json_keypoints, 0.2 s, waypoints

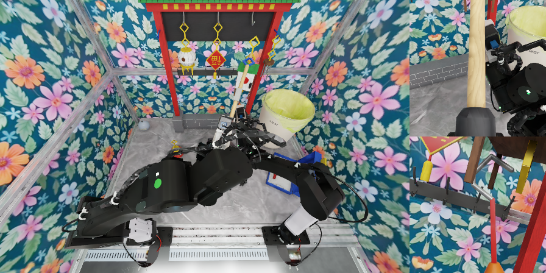R 470 -108 360, 94 3 34, -7 -95 29, 18. L 200 3 465, 89 -33 -32, -35 -94 1, 24. Camera -46 62 799, 62 0 -78, 0 -100 0
{"right": {"points": [357.6, -111.5, 319.0, 471.7, -89.5, 354.2, 469.0, -125.6, 365.2]}, "left": {"points": [93.2, 42.5, 502.9, 192.3, -17.6, 464.9, 207.4, 23.6, 464.6]}}

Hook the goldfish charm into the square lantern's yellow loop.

{"right": {"points": [355.7, -112.1, 320.3, 469.2, -98.8, 358.1, 467.8, -117.9, 363.9]}, "left": {"points": [93.1, 42.6, 503.1, 196.4, -6.3, 465.1, 203.3, 12.5, 464.9]}}
